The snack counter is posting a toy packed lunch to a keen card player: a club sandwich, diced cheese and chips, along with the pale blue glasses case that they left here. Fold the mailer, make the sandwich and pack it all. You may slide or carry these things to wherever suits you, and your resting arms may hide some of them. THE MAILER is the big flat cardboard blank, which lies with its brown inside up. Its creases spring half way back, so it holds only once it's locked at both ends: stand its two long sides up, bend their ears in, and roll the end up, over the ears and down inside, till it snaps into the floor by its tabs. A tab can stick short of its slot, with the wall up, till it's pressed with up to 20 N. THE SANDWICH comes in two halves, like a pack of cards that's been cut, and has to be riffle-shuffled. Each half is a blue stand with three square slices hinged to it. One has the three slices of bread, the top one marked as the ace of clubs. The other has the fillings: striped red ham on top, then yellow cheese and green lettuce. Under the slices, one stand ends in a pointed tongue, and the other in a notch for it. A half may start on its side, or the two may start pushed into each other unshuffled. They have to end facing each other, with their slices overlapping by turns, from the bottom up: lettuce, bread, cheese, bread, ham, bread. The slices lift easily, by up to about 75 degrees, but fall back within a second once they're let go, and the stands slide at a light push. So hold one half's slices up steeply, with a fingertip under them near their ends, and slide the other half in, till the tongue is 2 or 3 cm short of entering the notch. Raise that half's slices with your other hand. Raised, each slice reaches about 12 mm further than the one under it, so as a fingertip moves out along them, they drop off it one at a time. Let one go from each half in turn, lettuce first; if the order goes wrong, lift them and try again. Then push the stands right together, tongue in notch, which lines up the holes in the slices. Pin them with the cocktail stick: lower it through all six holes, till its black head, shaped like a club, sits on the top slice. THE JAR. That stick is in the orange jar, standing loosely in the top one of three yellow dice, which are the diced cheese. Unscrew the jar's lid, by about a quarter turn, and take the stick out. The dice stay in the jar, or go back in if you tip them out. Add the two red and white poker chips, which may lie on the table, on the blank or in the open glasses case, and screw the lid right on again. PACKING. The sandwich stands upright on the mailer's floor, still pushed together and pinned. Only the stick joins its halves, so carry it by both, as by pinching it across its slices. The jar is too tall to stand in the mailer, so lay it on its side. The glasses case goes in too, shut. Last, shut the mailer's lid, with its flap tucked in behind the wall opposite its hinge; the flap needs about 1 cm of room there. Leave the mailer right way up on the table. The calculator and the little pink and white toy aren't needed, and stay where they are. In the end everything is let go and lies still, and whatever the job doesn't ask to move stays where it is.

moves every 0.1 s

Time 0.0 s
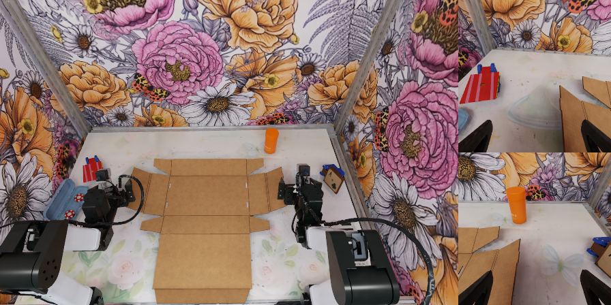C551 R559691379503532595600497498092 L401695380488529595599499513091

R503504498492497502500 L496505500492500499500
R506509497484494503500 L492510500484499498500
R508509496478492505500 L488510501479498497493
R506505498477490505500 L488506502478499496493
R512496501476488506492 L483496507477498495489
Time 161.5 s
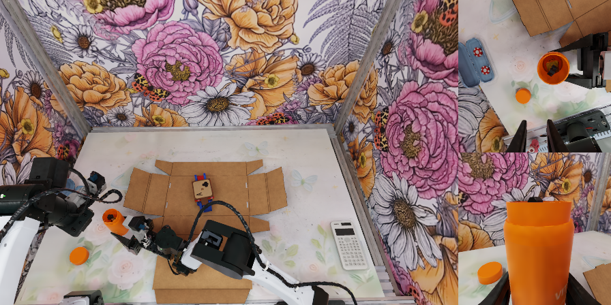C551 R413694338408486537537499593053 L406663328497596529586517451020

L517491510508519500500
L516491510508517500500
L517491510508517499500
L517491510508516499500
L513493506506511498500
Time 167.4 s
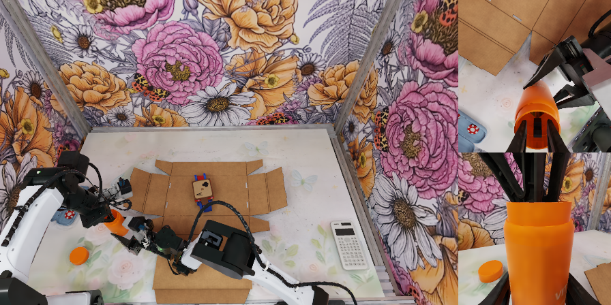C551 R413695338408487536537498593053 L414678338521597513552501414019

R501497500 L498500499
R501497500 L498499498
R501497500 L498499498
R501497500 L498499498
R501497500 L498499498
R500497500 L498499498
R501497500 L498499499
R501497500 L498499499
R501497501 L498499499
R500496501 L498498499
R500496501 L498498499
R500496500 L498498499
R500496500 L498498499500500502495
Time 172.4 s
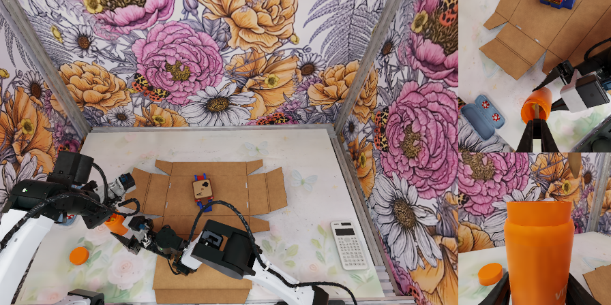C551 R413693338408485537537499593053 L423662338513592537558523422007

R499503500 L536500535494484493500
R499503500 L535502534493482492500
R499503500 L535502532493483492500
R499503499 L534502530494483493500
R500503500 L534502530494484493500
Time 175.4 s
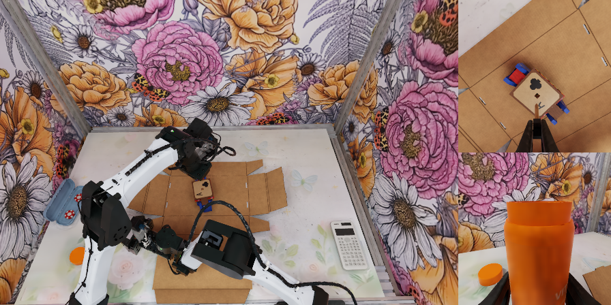C551 R413693338408485537537499593053 L477686379515596522582500442007

R500503500 L506511500
R500503500 L506509500
R500503499 L505507500
R500503499 L506505500
R500503499 L506505500
R500503500 L506505500
R500503500 L506505500
R500503500 L505505500
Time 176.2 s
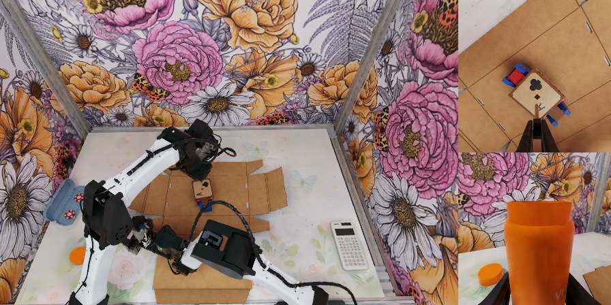C551 R413693338408485537537499593053 L477687379515597521582500442007

R500503499 L505505499
R500503499 L504505499
R500503500 L503505498
R500503500 L502505498
R500503500 L502505499
R500503499 L501505498
R500503500 L501505498
R500503499 L502505498
R500503500 L502504499
R500503499 L502504499
R500503500 L502504499
R500503499 L502504499
R500503500 L502503499
R500503499 L502503499
R500503500 L502503498
R500503499 L502503499
R500503500 L502503499
R500503499 L502503499
R500503500 L502503499
R500503499 L501507498498500501500
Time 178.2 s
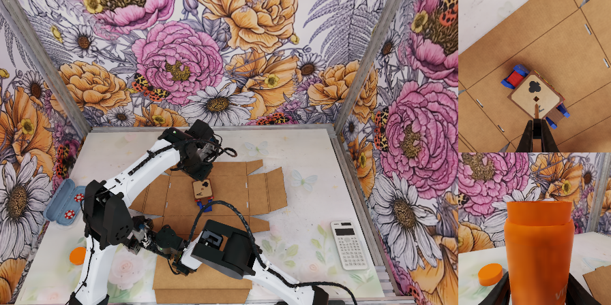C551 R413693338408485537537499593053 L478688380515597521582500443007

R500503500 L500510498497500502500
R500503499 L499512498497500502500
R500503500 L498510498497500502500
R500503499 L498508498498500502500
R500503500 L497508498497500502500
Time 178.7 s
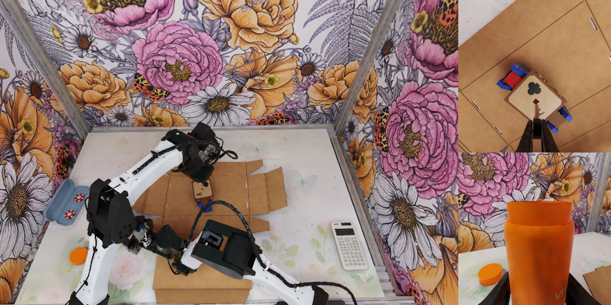C551 R413693338408485537537499593053 L478692380513597519582500443007

R500503499 L498508498497500502500
R500503500 L498505498
R500503499 L498501498
R500503500 L498497498
R500503499 L498496499
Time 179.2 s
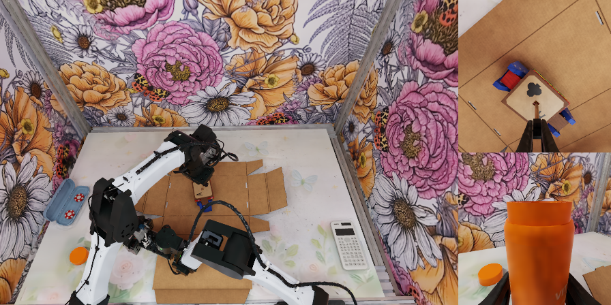C551 R413693338408485537537499593053 L478695379512598517582500443007

R500503500 L498496499
R500503499 L498496499
R500503500 L498496499
R500503500 L498496499
R500503500 L498495499
R500503499 L498495499
R499503499 L499496499
R500502499 L499495499
R500503500 L499495499
R500503500 L499495499
R500503500 L498496499
R500503499 L498495499
R500503499 L498495499
R500503499 L498495499
R500503500 L498495499
R500503500 L498495499
R500503500 L498496499
R500503500 L498496500
R500503500 L499496500
R500502499 L499496500
R500503499 L499495500
R500502500 L499495500
R500502500 L499495500
R500502500 L499495501
R500503500 L499499500500500500500
R500502500 L499502500499500501500
R500502500 L499506500
R500502500 L499509500498500502500
R500503500 L499512500497500502500
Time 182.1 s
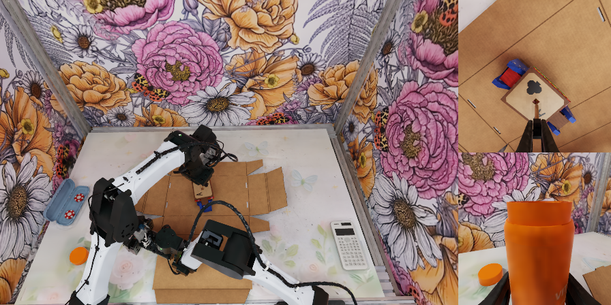C551 R413693338408485537537499593053 L477695379511598515582500443007

R500502500 L499515500497500502500
R500502500 L499516499496500502500
R500502500 L499515500497500502500
R500502500 L499512499497500502500
R500502500 L499513499497501502500
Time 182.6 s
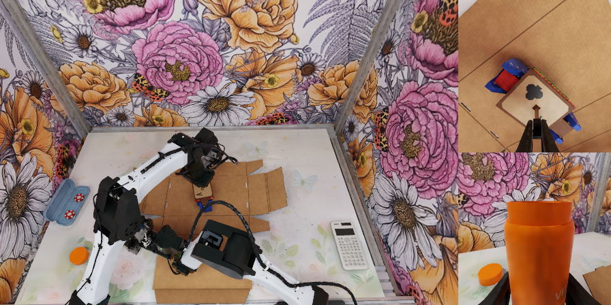C551 R413693338408485537537499593053 L477700379509599513582500443007

R500502500 L499513499497500502500
R500502500 L498512498497500502500
R500502500 L499513499497500502500
R500502500 L499514499497501502500
R500502500 L499514499497501502500
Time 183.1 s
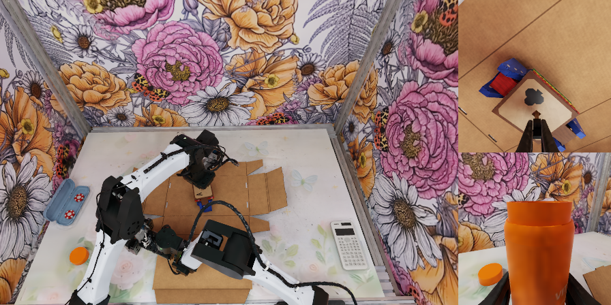C551 R413693338408485537537499593053 L477703379508599511582500443007

L499511499497500502500
L499508498
L499505498
L499504498
L499503498
L499503498
L499503498
L499503498
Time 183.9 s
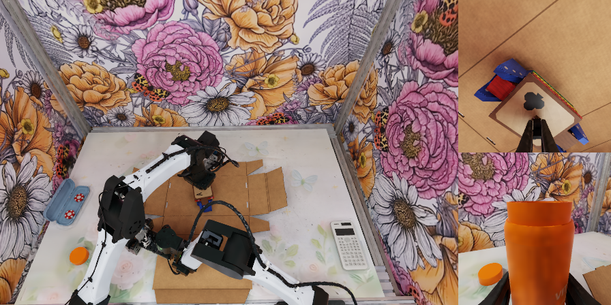C551 R413693338408485537537499593053 L477704379507599510582500443007

L499503498
L499503498
L499503498
L499502498
L499502498
L499503498499501501523
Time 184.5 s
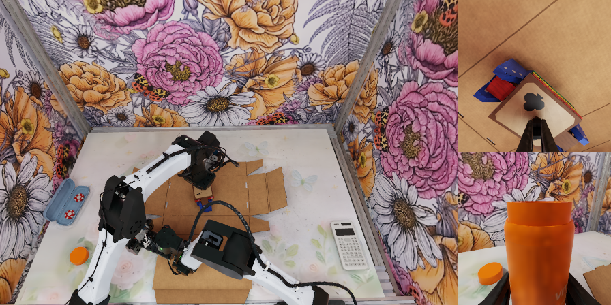C551 R413694338408486537537499593053 L477705379507599510582500443011

L498502498499501501523
L499502499499501501515
L499502499
L500502500
hold
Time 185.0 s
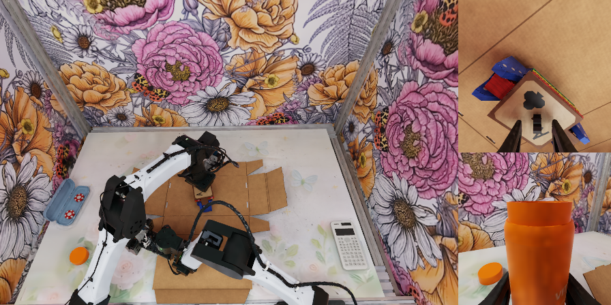C551 R413694338408486537537499593053 L477705378506599509582500443030

L501489501503500498500
L502476503506500496500
L487466498503503499500
L473456492500505501500
L461451493499508503500
L454449497499509504500
L451452500500510504500
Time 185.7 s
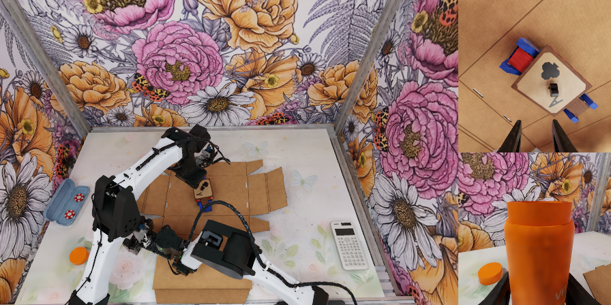C551 R413694338408486537537499593053 L468696377503600505578501438030

L462463497500509504500
L462469496501511504500
L460472499503513504500
L454471502505515504500
L460475502504511503500
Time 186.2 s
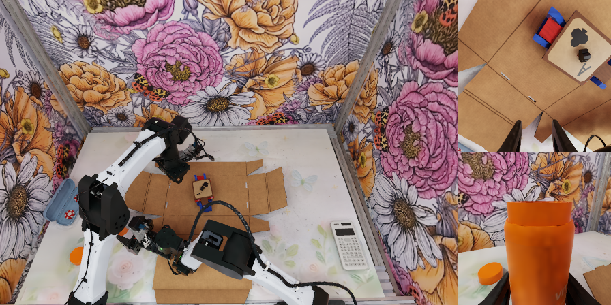C551 R413694338408486537537499593053 L456690378500600503571502430030

L459481501503512504500
L459488499502514505500
L453491498502516506500
L459489500503513505500
L458487502504513505500
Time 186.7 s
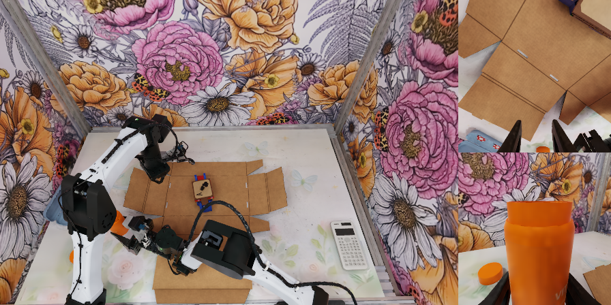C551 R413694338408486537537499593053 L439689379494600501560504420030

L458488502504514505500
L453490500503516506500
L459490501503513505500
L459489502503514505500
L459489501503515506500
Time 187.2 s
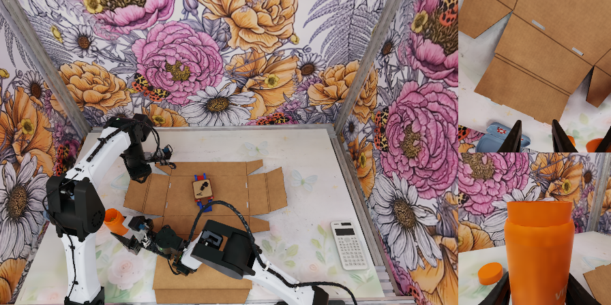C551 R413694338408486537537499593053 L424690379489599501548506412030

L454489500503516506500
L459488499503513505500
L458488500503513505500
L458488501503515506500
L454490501503516506500
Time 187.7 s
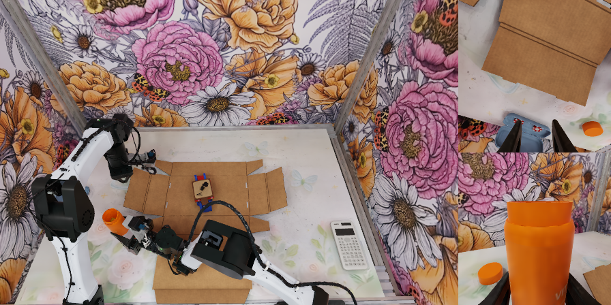C551 R413694338408486537537499593053 L408690380485599502534507406030

L461489500503513506500
L460491500504512505500
L460493501504512505500
L455495501504512505500
L461494502504509505500
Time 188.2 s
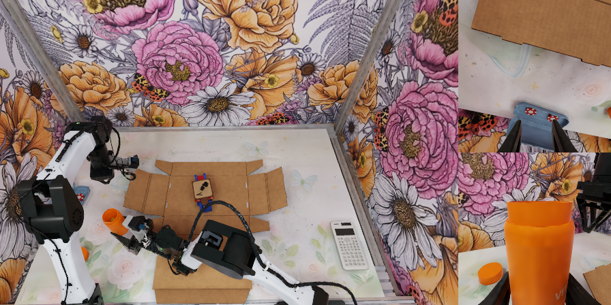C551 R413694338408486537537499593053 L392692380481598503523508403030

L462496501504509504500
L462498500503509504500
L458501498502510504500
L463499498502507503500
L463502498502507504500
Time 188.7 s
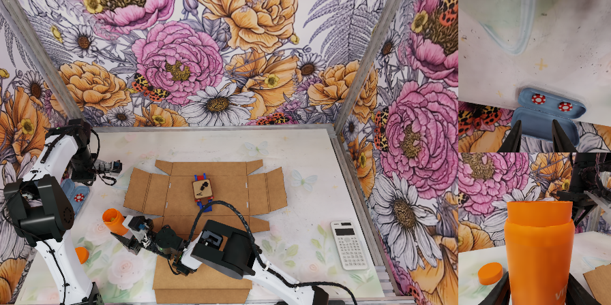C551 R413694338408486537537499593053 L378694380479598505516509402030

L465506499501508504500
L465510498501508503500
L467509498500506503500
L475514498500505502516
L484518499499504501516
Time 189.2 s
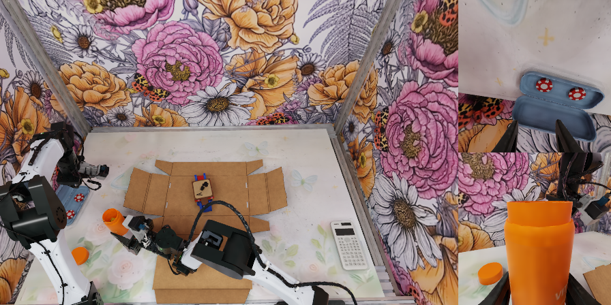C551 R413694338408486537537499593053 L367696380477597508509510401041

L489521498499503500509
L490520498
L490516497
L491514498
L492514497
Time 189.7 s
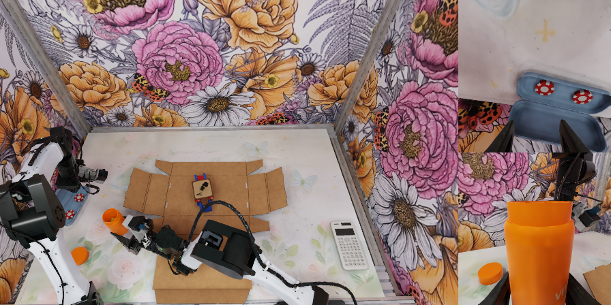C551 R413694338408486537537499593053 L364701379477597508508510401046

L492515497499501499500
L492515496
L494512497
L497509497
L499507497
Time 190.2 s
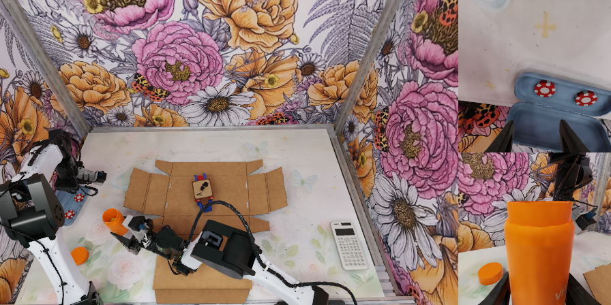C551 R413694338408486537537499593053 L362703379476597507507509401046

L499507497
L499507496
L499507496
L499507496
L499507496
L499507496
L499507496
L499506497
L500503499
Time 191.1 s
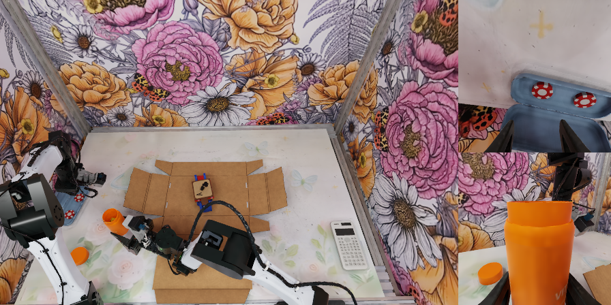C551 R413694338408486537537499593053 L362705378477597507507509401046

hold
hold
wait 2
L498510498497499499500
L495519496495499498500
L493525496493499498500
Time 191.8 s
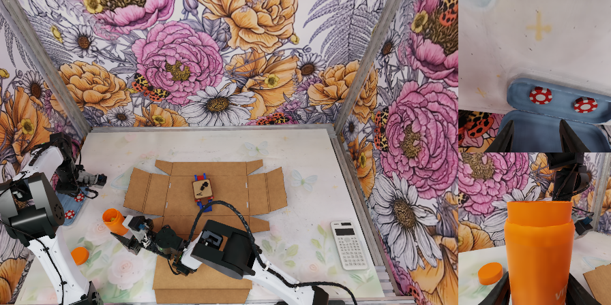C551 R413694338408486537537499593053 L361709378479598503508505400046

L493523497494498498500
L495511500497499499500
L495504503499499500500
L495502505
L494504505500499500500
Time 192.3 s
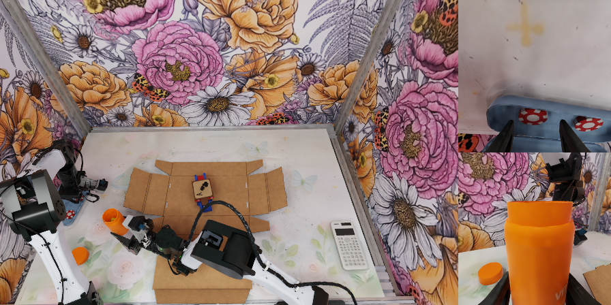C551 R413694338408486537537499593053 L360716376481598498509499400046

L495503504
L495503504
L496501505500500500500
L495501506
L495503506500499500500
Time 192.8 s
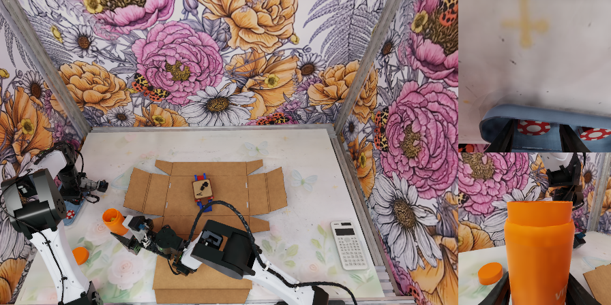C551 R413694338408486537537499593053 L359719377481598496509498400046

L496504504
L496504503
L497504502
L497504502
L497503502
L497504502
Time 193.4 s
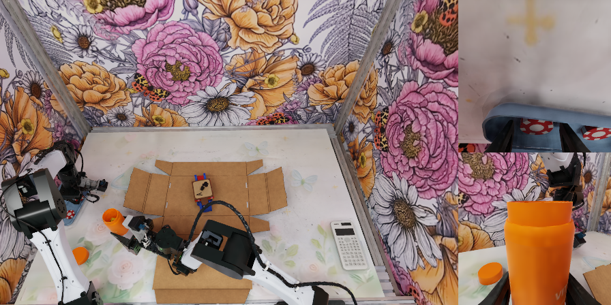C551 R413694338408486537537499593053 L359719377481598496509498400046

L498504501
L498504500
L498504500
L498503500
L498503500
L498504500
L498504500
L498504500
L498504500
L498503500
L498504500
L498504500
L498504500
L498504500
L498504500
L498504500
L498504500
L499503500
L499504500
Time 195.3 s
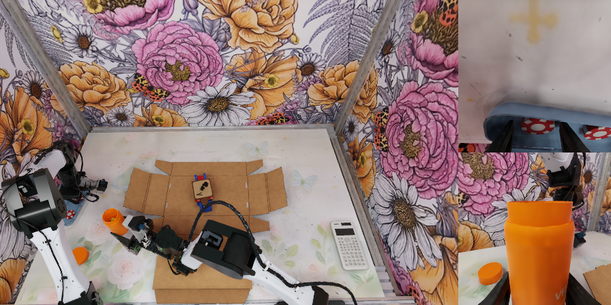C551 R413694338408486537537499593053 L359719377482598496509498400046

L499503499
L499503499
L499503499
L499503499
L499503499
L499503499
L499503499
L499502499499500500495
L500501500499500500495
L500501499499500500494
L500501497498500500494
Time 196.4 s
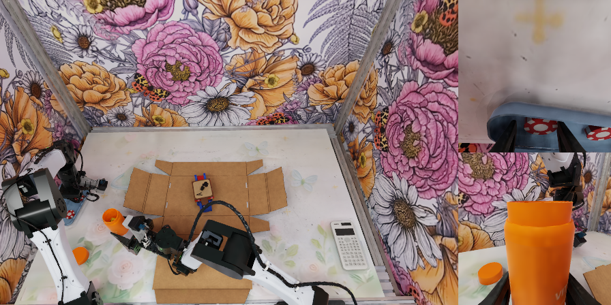C551 R413694338408486537537499593053 L359719378482598496509498400041

L500501497498500501494
L500501497498500501494
L500501496498500501494
L500501495498500500494
L501501495498500500494
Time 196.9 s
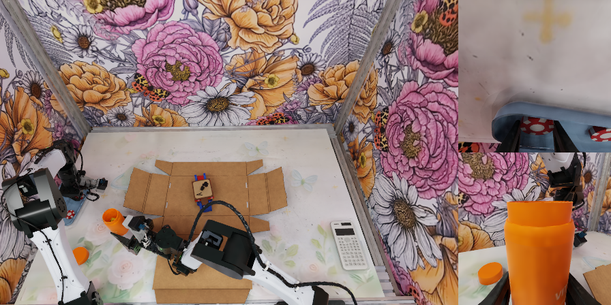C551 R413694338408486537537499593053 L358719379482598498509500400032

L500501495497500501495
L500501494497500501495
L500501494497500501507
L501501495
L501501495
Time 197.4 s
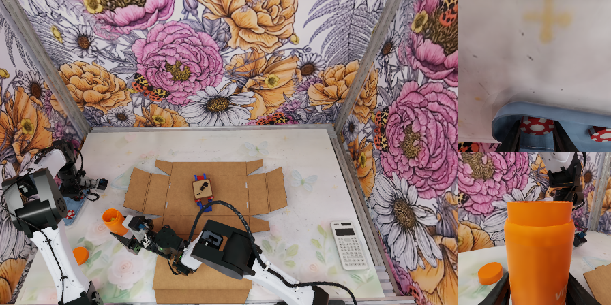C551 R413694338408486537537499593053 L358719379482598498509500400032

L501501495
L499479499503500503500
L497457503509500505500
L498442502512499505500
L500428502514499506500
L510418493511494503500
L521419481506488499500
L531421473502482495500
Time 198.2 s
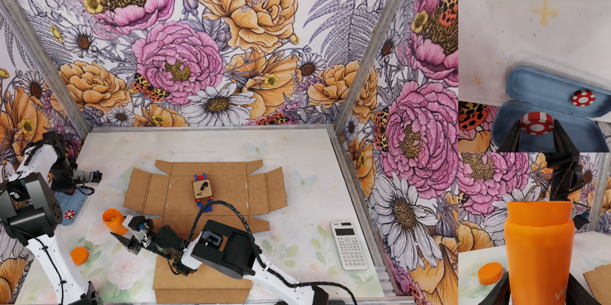C551 R413694338408486537537499593053 L358705378480598503515506401032

L526437478502486496500
L532436476503484494500
L537432476506482493500
L531440482507486495500
L534432483510484495500
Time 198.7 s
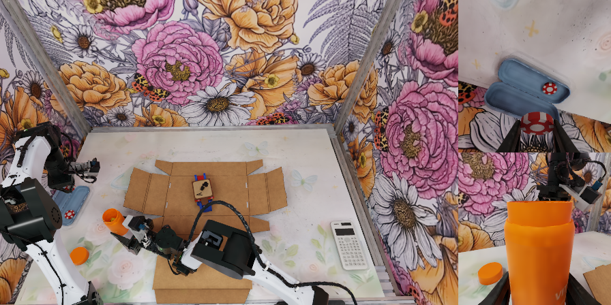C551 R413694338408486537537499593053 L366689370486599498538503408032

L537434481513482495500
L542434479516478494500
L546439475518477493500
L548447470516477492500
L538462475512483493500
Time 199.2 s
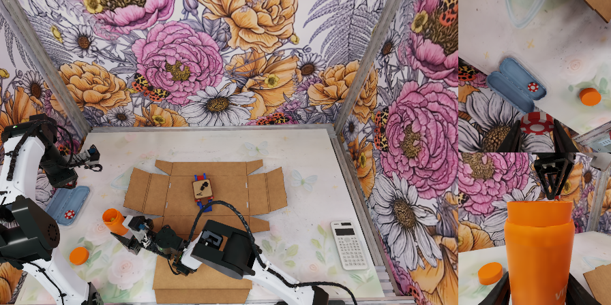C551 R413694338408486537537499593053 L378673364491599509561513421032

L536468477511482492500
L538469476511481492500
L532472479510485494500
L535467478512484494500
L536466475513481493500
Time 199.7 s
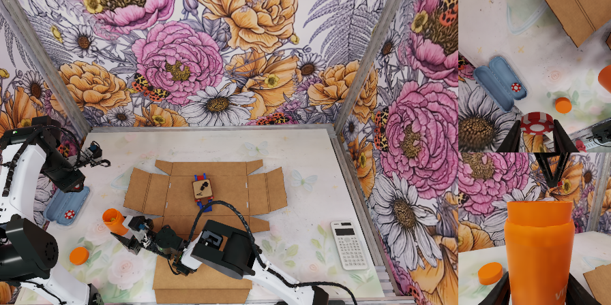C551 R413694338408486537537499593053 L386669358495599513575513435032

L542469470511478492500
L545470469511477491500
L545479467506478491500
L542488467502479492500
L535493470499482493500
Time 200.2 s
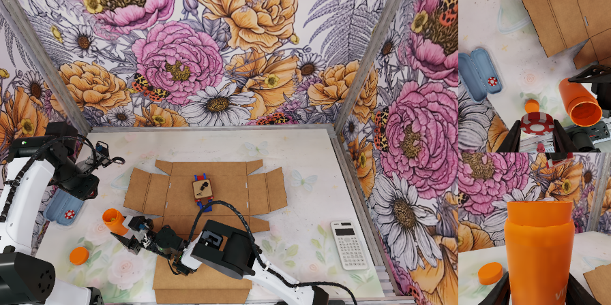C551 R413694338408486537537499593053 L402664349498599516590508458032

L529495473499485495500
L522493475500488496500
L519492476501490497500
L516490478501492498500
L513490480502494498500
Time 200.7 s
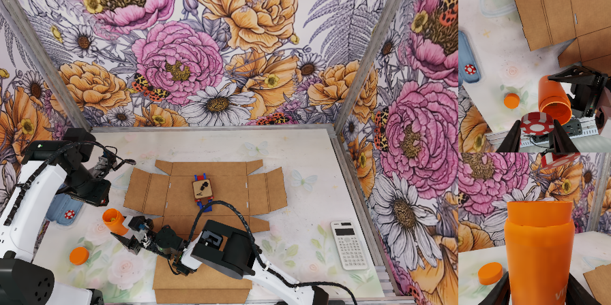C551 R413694338408486537537499593053 L410667344500600510595503470032

L511490482502496499500
L510491482502497499500
L511490482502497499500
L510490482502498499500
L509489483503498499500
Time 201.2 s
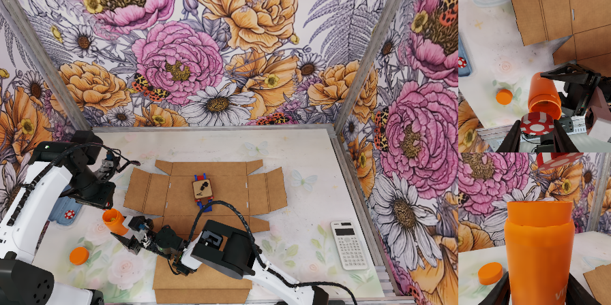C551 R413694338408486537537499593053 L413668341500600506597501475032

L506488485504499499500
L505488487505500499500
L504488488505501499500
L504488488505501499500
L504487489505502499500
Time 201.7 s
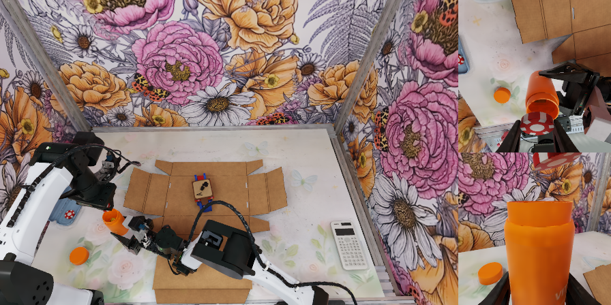C551 R413694338408486537537499593053 L413668341500600506597501477032

L504487489505502499500
L504487489505502499500
L504487489505502499500
L504487489505502499500
L503489490504502499500
L502493493
L501498497
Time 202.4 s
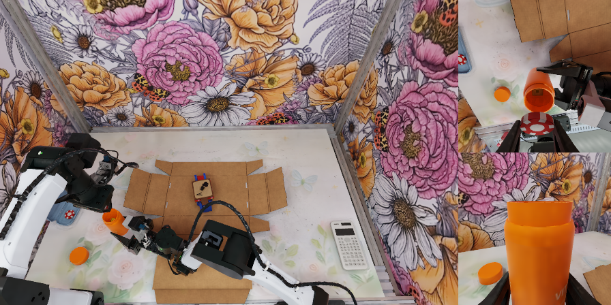C551 R413694338408486537537499593053 L414665338501599510597501476032

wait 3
L501506499497500501500
L501511498494500501500
L501511498494500501500
L500513499493500501500
L500513499493500501500
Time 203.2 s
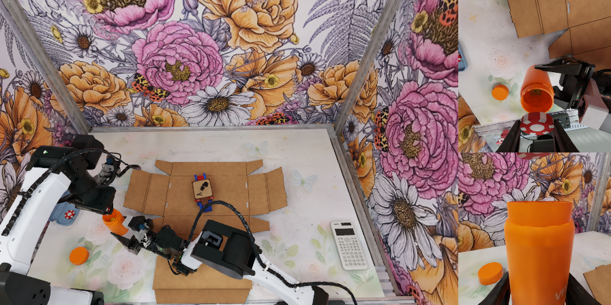C551 R413694338408486537537499593053 L414667337501600505597501475032

L500514499493499501500
L500511499494499501500
L500510500495499501500
L500510501495500501500
L500512501495500501500
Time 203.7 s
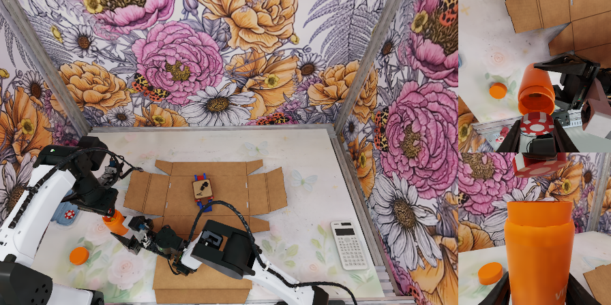C551 R413694338408486537537499593053 L414671337500600500597500475032

L500512502495500501500
L500509502496500501500
L500505503
L500504502
L500503503
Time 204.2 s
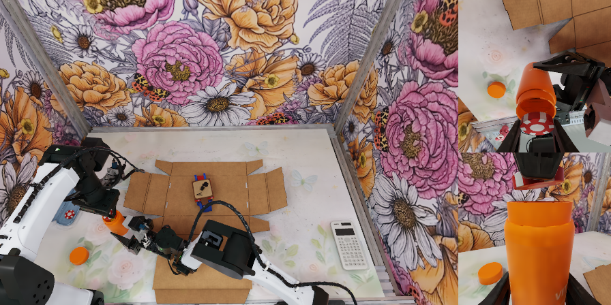C551 R413694338408486537537499593053 L414673337500600497597499475032

L500503503
L500503503
L500503503
L500503503
L500503503
L499503503
L499502502
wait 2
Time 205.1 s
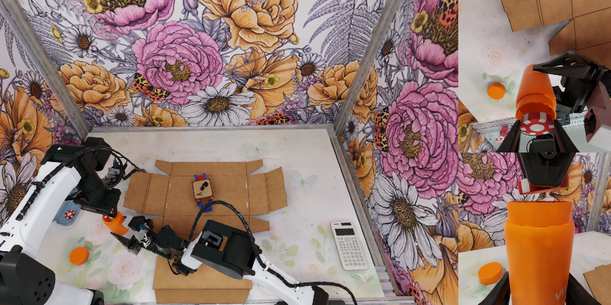C551 R413694338408486537537499593053 L414673337500600496597499475032

hold
L499500500500499501515
L499500500500499501515
L499500500500499501510
hold
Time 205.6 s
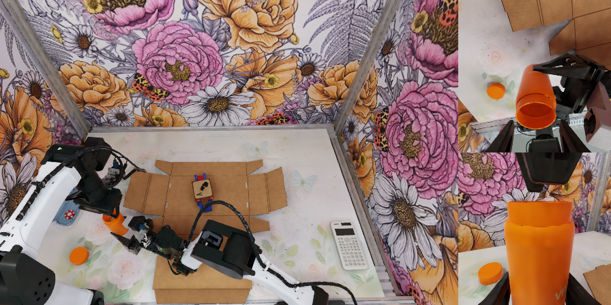C551 R413694338408486537537499593053 L414673337500600496597499475046

hold
hold
hold
hold
L498486496508501499500
